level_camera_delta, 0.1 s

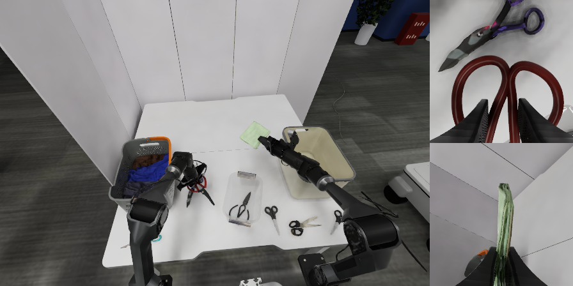R 190 592 573, -59 14 79, 46 87 19, 7. L -111 800 490, 13 99 10, 72 -16 68, 26. Camera 936, -2 73 69, 100 3 0

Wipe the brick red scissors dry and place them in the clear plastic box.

R500500500500500500493 L493475481499476490474
